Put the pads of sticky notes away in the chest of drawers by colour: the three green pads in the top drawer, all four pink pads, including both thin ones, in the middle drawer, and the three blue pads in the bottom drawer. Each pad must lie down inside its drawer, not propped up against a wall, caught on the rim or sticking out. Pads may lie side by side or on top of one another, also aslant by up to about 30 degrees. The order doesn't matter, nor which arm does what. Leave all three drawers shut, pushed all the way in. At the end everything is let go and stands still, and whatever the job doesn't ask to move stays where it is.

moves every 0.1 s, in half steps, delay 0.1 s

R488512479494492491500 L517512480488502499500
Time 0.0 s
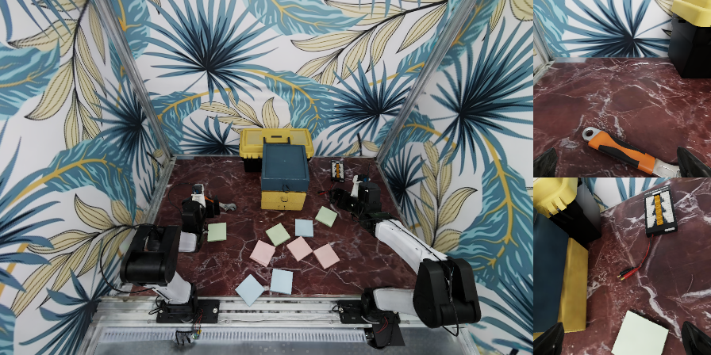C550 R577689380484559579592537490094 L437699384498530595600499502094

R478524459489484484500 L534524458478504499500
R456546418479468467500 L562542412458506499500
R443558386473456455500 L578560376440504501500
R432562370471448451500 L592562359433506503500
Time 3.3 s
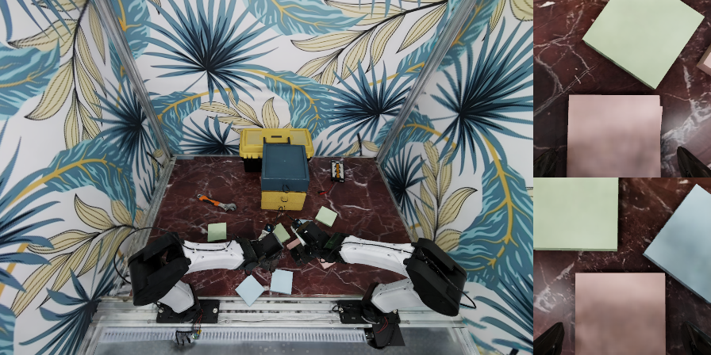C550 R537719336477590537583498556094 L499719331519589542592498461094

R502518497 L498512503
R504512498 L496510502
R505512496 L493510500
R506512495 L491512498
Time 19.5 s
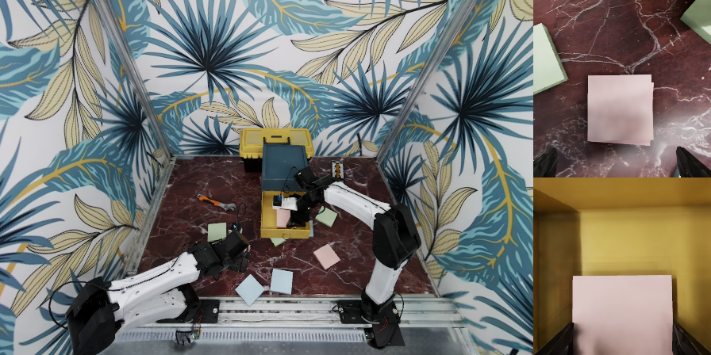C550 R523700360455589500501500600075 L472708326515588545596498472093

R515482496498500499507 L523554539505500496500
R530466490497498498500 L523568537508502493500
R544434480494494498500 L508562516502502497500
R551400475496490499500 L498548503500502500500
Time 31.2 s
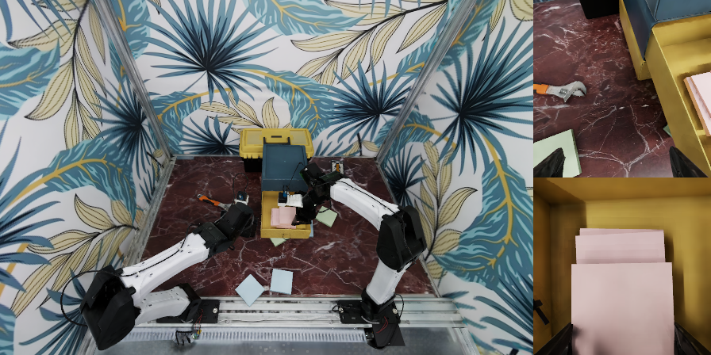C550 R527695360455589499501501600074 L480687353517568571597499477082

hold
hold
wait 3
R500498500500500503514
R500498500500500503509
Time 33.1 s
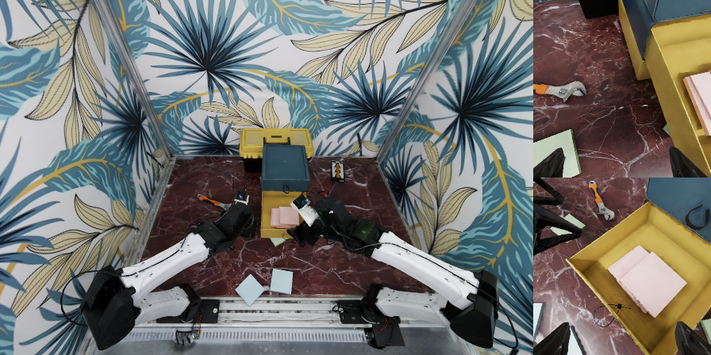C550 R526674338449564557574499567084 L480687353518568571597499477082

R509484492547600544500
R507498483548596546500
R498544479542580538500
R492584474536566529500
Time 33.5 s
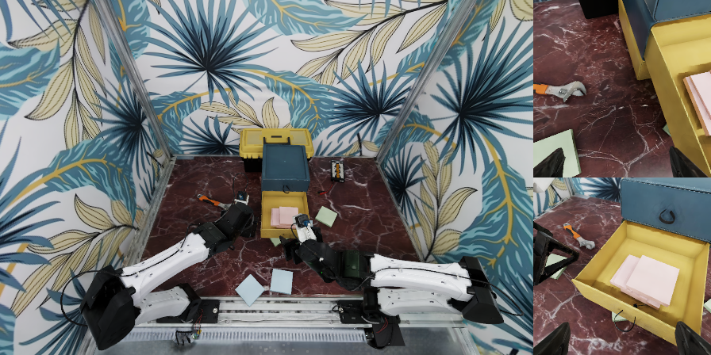C550 R522676331462546580590500543084 L480687353518568571597499477082

R487592498525538513500
R480580517516514502500
R484540555512502501500
R486514584510496500500
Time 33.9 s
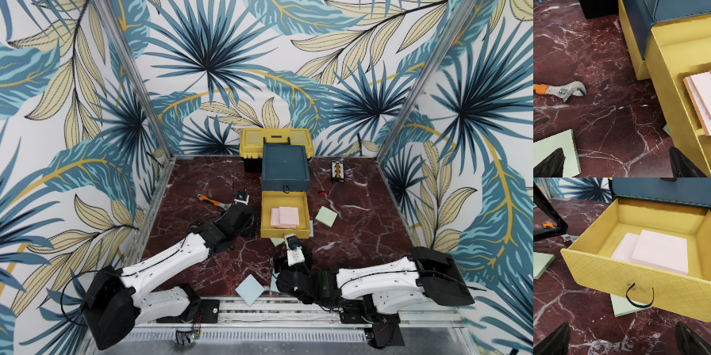C550 R519692328473539588595497530084 L480687353518568571597499477082

R493504607507502500500
R498504618506508499500
R502508628506520499500
R502502638504526501500
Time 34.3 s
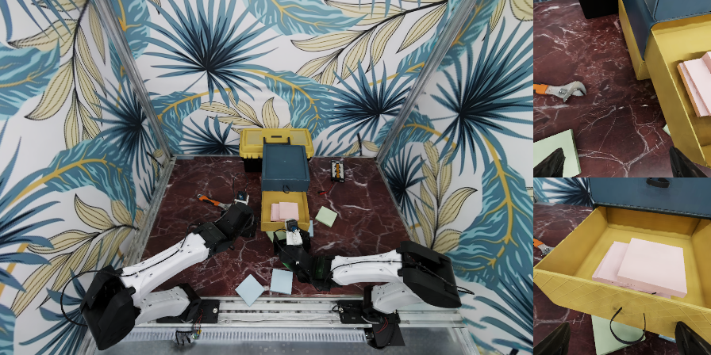C550 R520694345479539590597496525084 L480687353518568571597499477082

R501498644506530502500
R505498645506532502500
R505500628504528501500
R504502612504522501500
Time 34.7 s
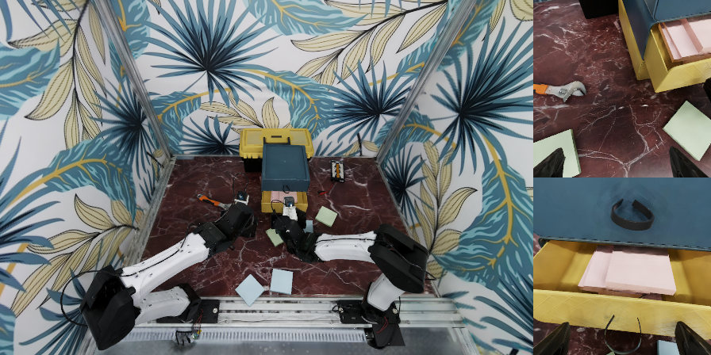C550 R521693368494539592600497508084 L480687353518568571597499477082

R505504581503514500500
R507512558502510497500
R506516532501506496500
R505520516502504494500
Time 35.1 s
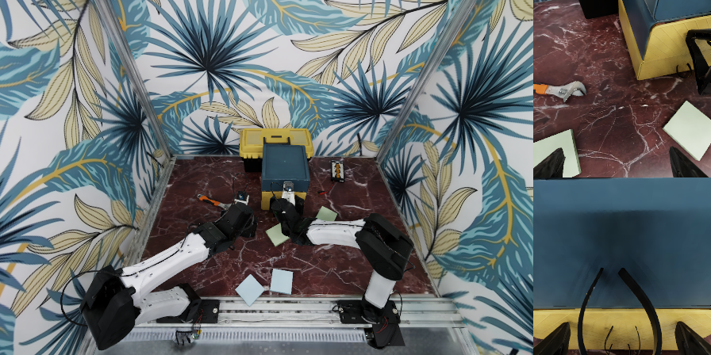C550 R521691380500537593600499500084 L480687353518568571597499477082

R504520511501504496500
R504520511
R504520511
R506520509
R506514509
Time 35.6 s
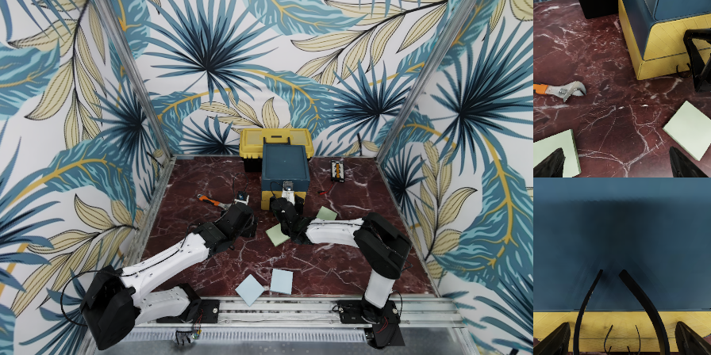C550 R521693381501538593600498500084 L480687353518568571597499477082

R504502508
R505494506
R505494506
R504494505
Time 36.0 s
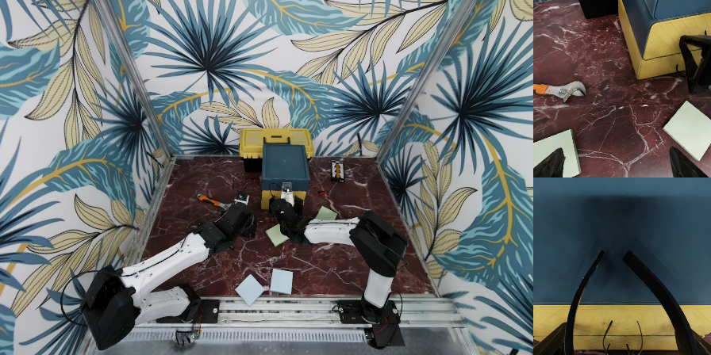C550 R521694381501538593600497500084 L480687353518568571597499477082

R505494504
R505494504
R504494501
R504494501
R504496501
R504496501
R504496501
R504496501
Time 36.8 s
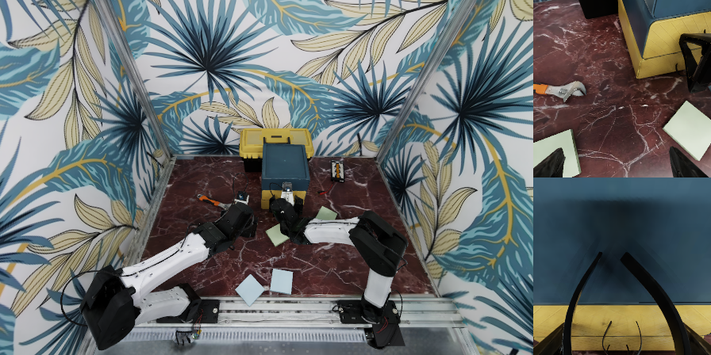C550 R521694382501537593600497500084 L480687353518568571597499477082

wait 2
R503500475
R507500450502504501500
R501514401490498503500
R488528357478486503500
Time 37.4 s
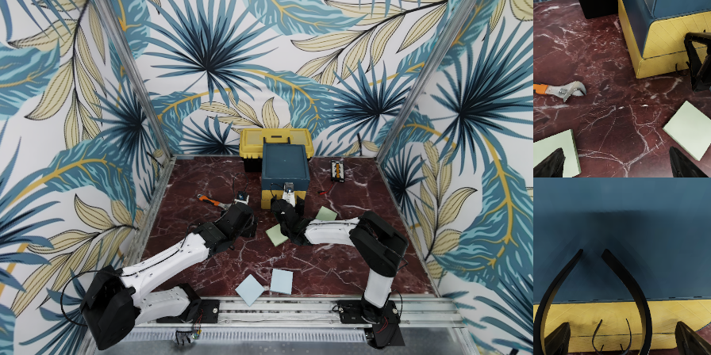C550 R524694378506536593600497495084 L480687353518568571597499477082

R469552336450456498500
R470578334425436487500
R482594353406418476500
R487606356393406466500
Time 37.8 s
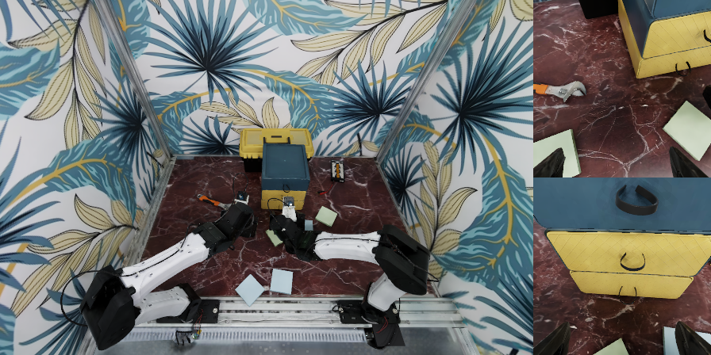C550 R519694361489549586599501513084 L480687353518568571597499477082

R498602374400410461500
R503584388408418460500
R500554416434442469500
R501542438453464476500
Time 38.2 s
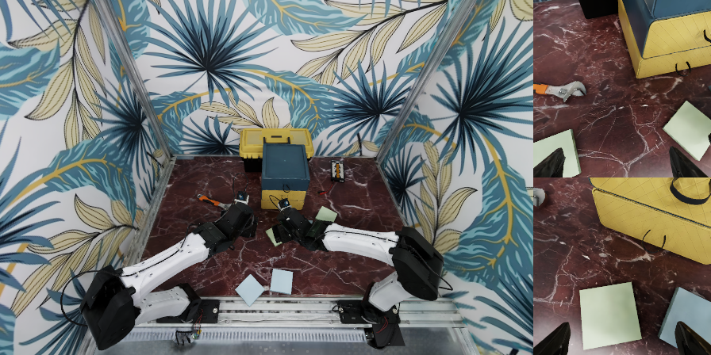C550 R519702352474579556590499543084 L480687353518568571597499477082

R505542446467476481500
R508540449472482484500
R506532452476484489500
R502526457479486492500
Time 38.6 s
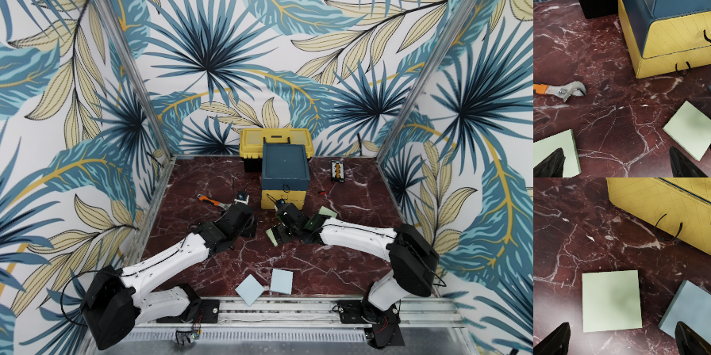C550 R520704351476585547587497549084 L480687353518568571597499477082

R498524459480486493500
R498524459482488494500
R499522464484488495500
R502516474488492496500
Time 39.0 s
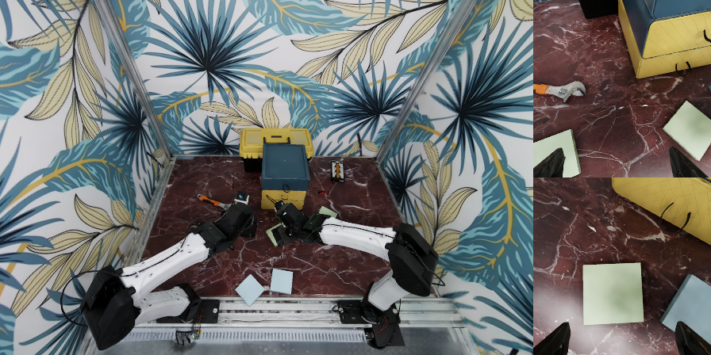C550 R520706349476587542586498552084 L480687353518568571597499477082

R500510483492494497500
R500506490
R499502494
hold
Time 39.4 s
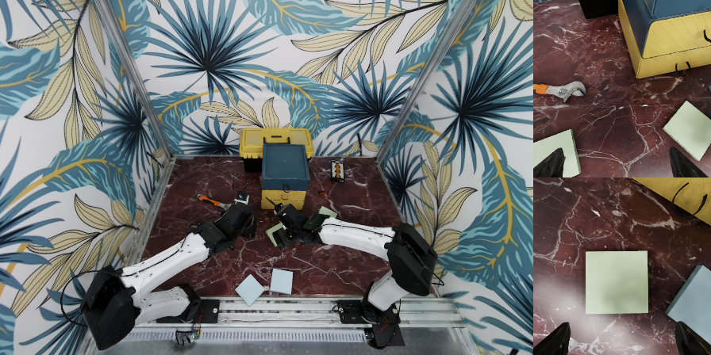C550 R520708346477590537584499554084 L480687353518568571597499477082

hold
hold
hold
hold
R485514517503502502511
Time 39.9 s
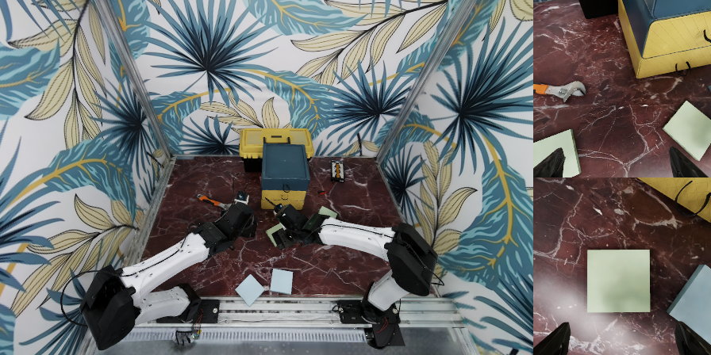C550 R520708346477590537584499555084 L480687353518568571597499477082

R469532532505502504511
R460554540505502506507
R457562548507502508500
R474548535507502508500
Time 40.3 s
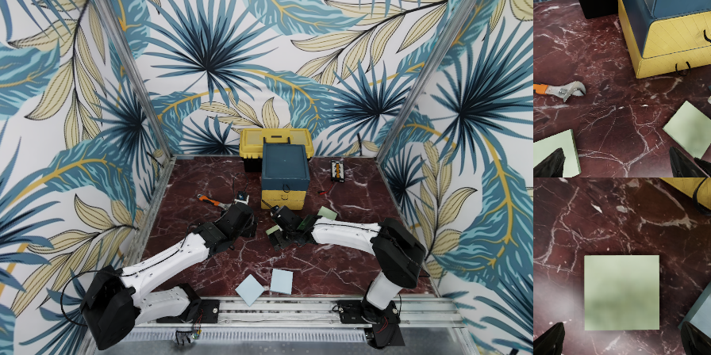C550 R517715348478591536584499555093 L480687353518568571597499477082

R488534523504502505500
R495514514504502505500
R500508510
R505510506
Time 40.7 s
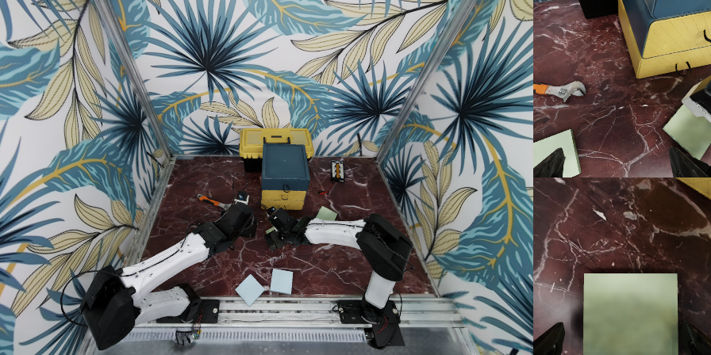C550 R514720350476590537583499555093 L480687353518568571597499477082

R506510505
R508512503
R508512503
R508510503
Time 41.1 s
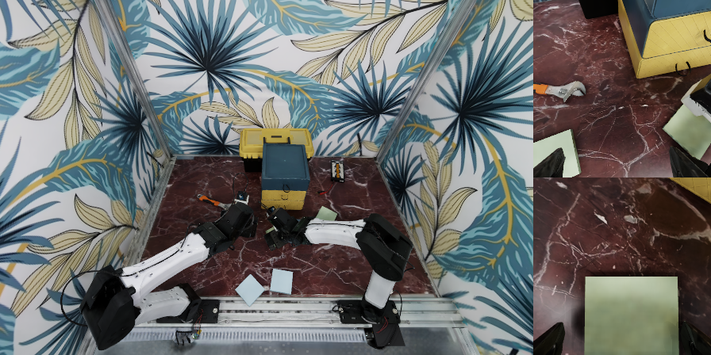C550 R514720350476589538584499555093 L480687353518568571597499477082

R506506502
hold
hold
hold
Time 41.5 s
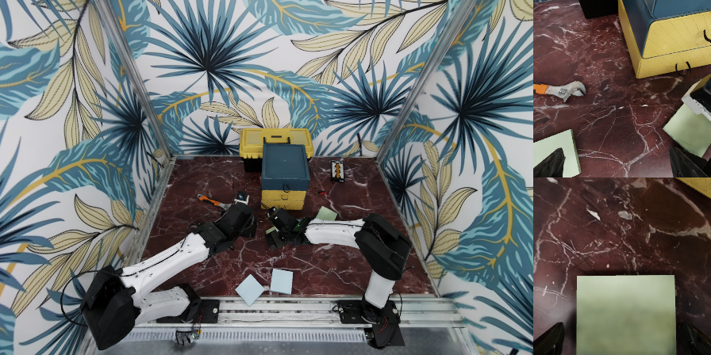C550 R515721351476590538584499554093 L480687353518568571597499477082

hold
R500500500500500500463
R500500500500500500463 L500498500
R500498500500500500479
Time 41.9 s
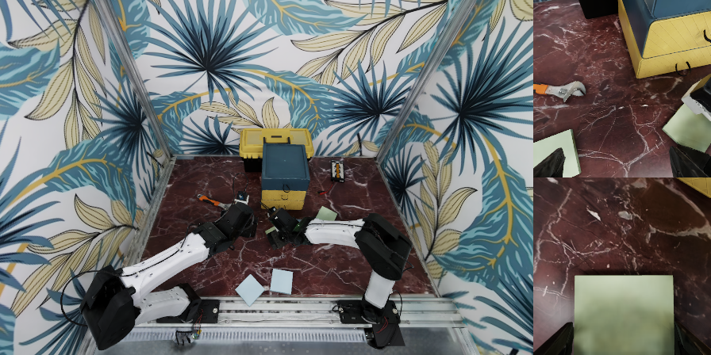C550 R515721351476589538584499554076 L480687353518568571597499477082

R500498500500500500483
R504476495500498497483
R508454493498498496483
R521422475495484494490
R533392462494470495490
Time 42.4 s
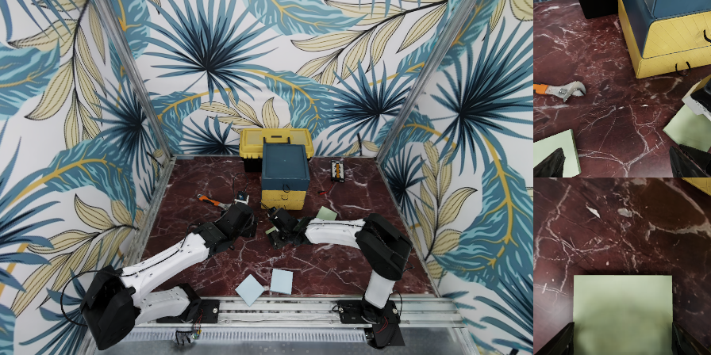C550 R516719349478591535583498556074 L481687353518568571597499477082

R554372458496452499490 L500498500
R574374460498438503490
R596380471498428503490 L522488511511490496500
R609390476496420502490 L542476521520480493500
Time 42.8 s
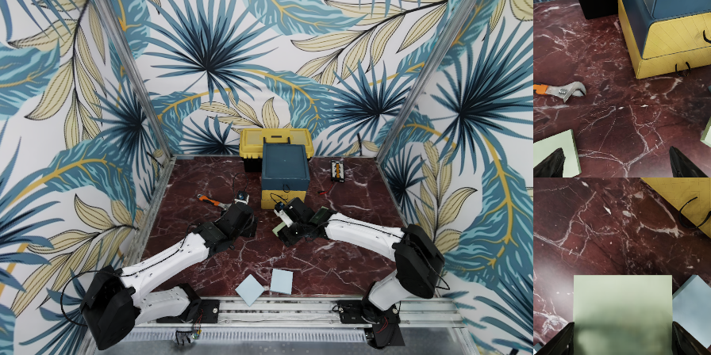C550 R525702347470590531572500570074 L481687353518568571597499477082

R615392483496418502490 L586452538540462490500
R608380488498416506490 L611428555556446484500
R603372489500418507490 L634424554561450485500
R601374485500422507490 L633430548558456485500
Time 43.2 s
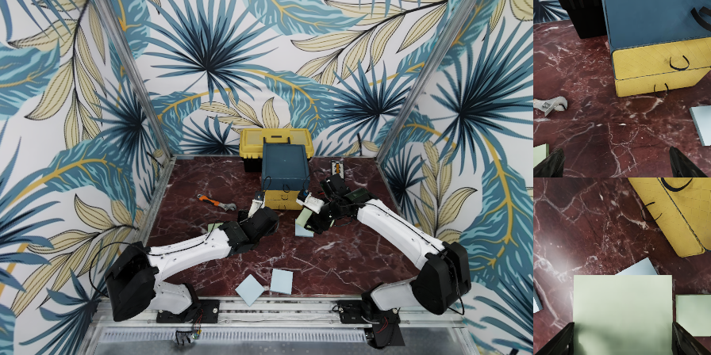C550 R545685352462590522549500587074 L498683356511558581599501486082

R592390483495430506490 L610452533542472491500
R587410482491438506490 L589474521525486496500
R568434485488460503490 L541486512514490498500
R550448492489480502490 L511492508507492500500
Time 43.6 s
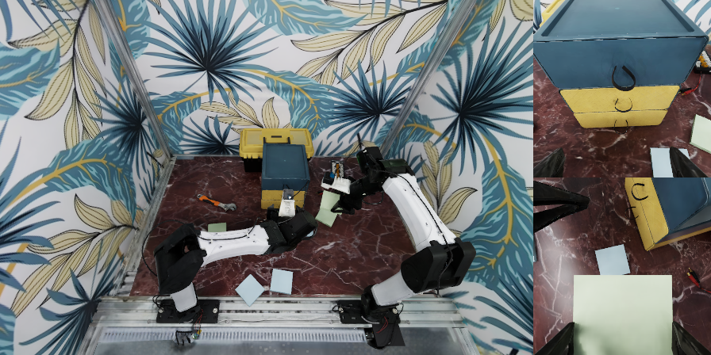C550 R564667360457589516527496596074 L519677360506542590600499494082

R520468480490488503490 L494498505504492501500
R499480472489492504490 L493502502504494501500
R491488468488494506490 L493504502503496502500
R489488474491496506490 L493506502502496504500
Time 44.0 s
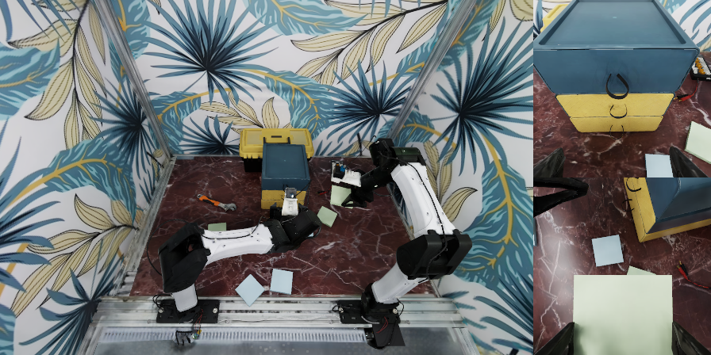C550 R569664362457590513522496597074 L521676361505540591600498496082

R490488480494496505490 L494508501
R489488482495496506490 L496508502
R491488486495498506490 L497506500
R493492490496498505490 L498504499
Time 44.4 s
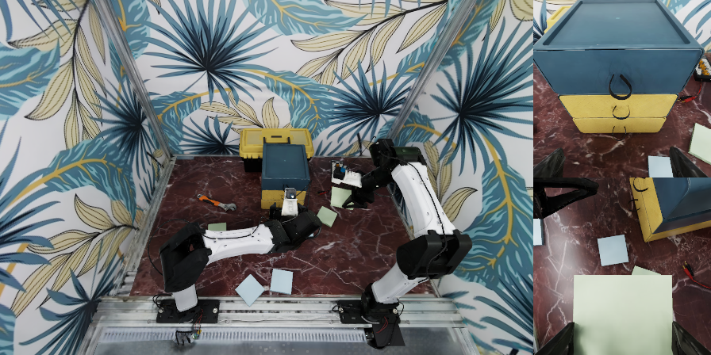C550 R569663360456589511521499598074 L520676361503540592600499497082

R495494494
hold
L498504499
L498504499
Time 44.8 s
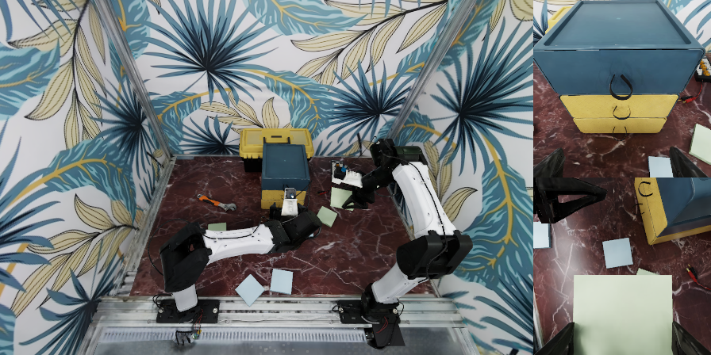C550 R568662359455589509521501598074 L520676361503539592600499498082

L498504499
L498504499
hold
hold
hold
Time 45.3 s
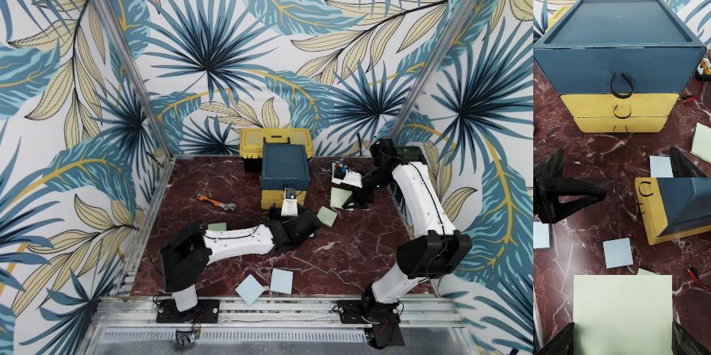C550 R568662359455589509521501598074 L520677361502540592600499498082

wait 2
L507500525500504500466
L513500549500506500466
L522500578499510502482
L525498601499512502500
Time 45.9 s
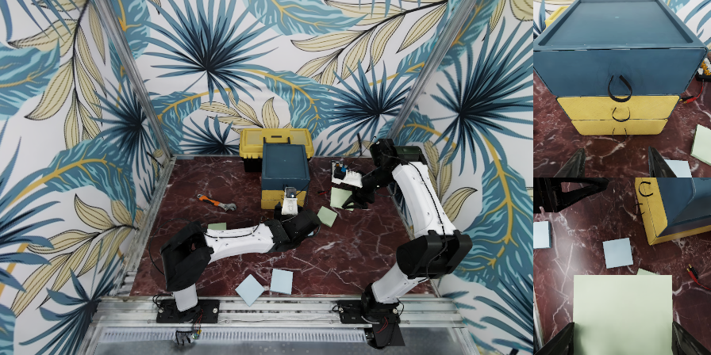C550 R568662359455589509521501598074 L520678364502540592600500497049

L521484593501506496500
L513478577503502492500
L514476545503502492500
L514480525504504495500
